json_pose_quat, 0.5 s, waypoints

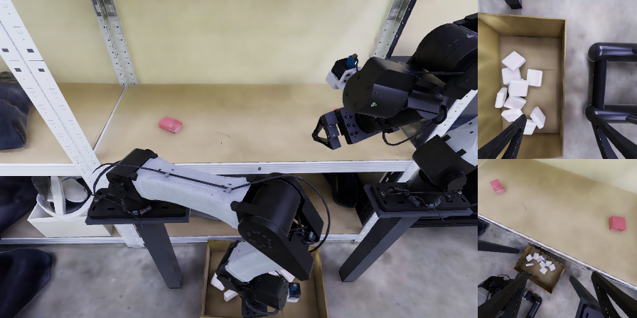R 87 -104 630, 60 26 -76, 42 -91 2, 94. L -125 29 190, -4 -36 -93, -100 7 1, 94. Camera -319 124 961, 70 -5 -72, -4 -100 2
{"right": {"position": [0.087, -0.104, 0.630], "rotation": [0.065, -0.915, -0.207, -0.341], "gripper": 0.094}, "left": {"position": [-0.125, 0.029, 0.190], "rotation": [0.138, 0.670, -0.720, 0.119], "gripper": 0.094}}

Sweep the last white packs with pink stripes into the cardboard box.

{"right": {"gripper": 0.095}, "left": {"position": [-0.122, 0.029, 0.190], "rotation": [0.135, 0.671, -0.719, 0.123], "gripper": 0.095}}
